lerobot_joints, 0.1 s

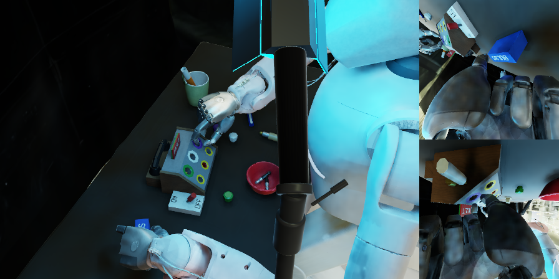R joints 65 -41 -7 81 -119 -36 6, 473 -19 84, 27 61 -75, -66 -45 -61, 21, tips -40 -86 196, -36 -110 194, -20 -80 96, 0 -81 91, 19 -87 80. L joints 10 -46 81 92 -107 18 -11, 495 312 84, 27 -51 -82, 89 46 0, 53, tips -47 70 200, -46 134 200, -19 77 100, 2 78 95, 21 84 84. Camera 150 739 984, 25 -63 -73, -93 -36 0
{"right_j1.pos": 65.4, "right_j2.pos": -40.9, "right_j3.pos": -7.1, "right_j4.pos": 80.8, "right_j5.pos": -118.8, "right_j6.pos": -36.2, "right_j7.pos": 5.5, "right_grip.pos": 22, "right_thumb_x.pos": -40.1, "right_thumb_y.pos": -85.9, "right_thumb_z.pos": 195.9, "right_index_x.pos": -35.8, "right_index_y.pos": -110.4, "right_index_z.pos": 194.0, "right_middle_x.pos": -19.6, "right_middle_y.pos": -80.3, "right_middle_z.pos": 96.3, "right_ring_x.pos": 0.3, "right_ring_y.pos": -80.7, "right_ring_z.pos": 91.0, "right_little_x.pos": 18.6, "right_little_y.pos": -86.9, "right_little_z.pos": 80.2, "left_j1.pos": 9.6, "left_j2.pos": -45.9, "left_j3.pos": 81.3, "left_j4.pos": 91.6, "left_j5.pos": -107.0, "left_j6.pos": 18.0, "left_j7.pos": -11.1, "left_grip.pos": 55, "left_thumb_x.pos": -47.5, "left_thumb_y.pos": 70.0, "left_thumb_z.pos": 200.1, "left_index_x.pos": -45.7, "left_index_y.pos": 133.7, "left_index_z.pos": 200.2, "left_middle_x.pos": -19.4, "left_middle_y.pos": 76.9, "left_middle_z.pos": 99.8, "left_ring_x.pos": 2.4, "left_ring_y.pos": 77.9, "left_ring_z.pos": 94.7, "left_little_x.pos": 20.5, "left_little_y.pos": 83.7, "left_little_z.pos": 84.0}

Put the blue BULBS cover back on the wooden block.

{"right_j1.pos": 65.4, "right_j2.pos": -40.9, "right_j3.pos": -7.1, "right_j4.pos": 80.8, "right_j5.pos": -118.8, "right_j6.pos": -36.2, "right_j7.pos": 5.5, "right_grip.pos": 24, "right_thumb_x.pos": -40.1, "right_thumb_y.pos": -85.9, "right_thumb_z.pos": 195.9, "right_index_x.pos": -35.8, "right_index_y.pos": -110.4, "right_index_z.pos": 194.0, "right_middle_x.pos": -19.6, "right_middle_y.pos": -80.3, "right_middle_z.pos": 96.3, "right_ring_x.pos": 0.3, "right_ring_y.pos": -80.7, "right_ring_z.pos": 91.0, "right_little_x.pos": 18.6, "right_little_y.pos": -86.9, "right_little_z.pos": 80.2, "left_j1.pos": 9.5, "left_j2.pos": -45.9, "left_j3.pos": 81.3, "left_j4.pos": 91.7, "left_j5.pos": -107.0, "left_j6.pos": 18.0, "left_j7.pos": -11.1, "left_grip.pos": 58, "left_thumb_x.pos": -47.2, "left_thumb_y.pos": 70.6, "left_thumb_z.pos": 200.0, "left_index_x.pos": -45.7, "left_index_y.pos": 133.6, "left_index_z.pos": 200.2, "left_middle_x.pos": -19.4, "left_middle_y.pos": 76.8, "left_middle_z.pos": 99.8, "left_ring_x.pos": 2.4, "left_ring_y.pos": 78.0, "left_ring_z.pos": 94.7, "left_little_x.pos": 20.5, "left_little_y.pos": 83.7, "left_little_z.pos": 84.0}
